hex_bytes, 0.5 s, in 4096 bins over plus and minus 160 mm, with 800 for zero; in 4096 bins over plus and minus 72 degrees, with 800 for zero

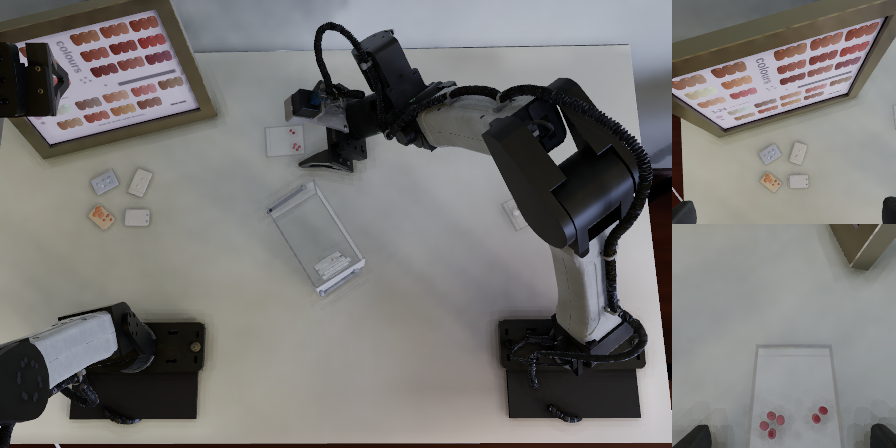R -69 836 309, -84 53 -8, -9 1 100, 80. L -352 556 273, 2 90 44, 100 -1 -3, 93. Camera 851, -2 98 20, 100 3 0

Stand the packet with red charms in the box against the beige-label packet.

8037FA7FE80080080025980080080080080080000A
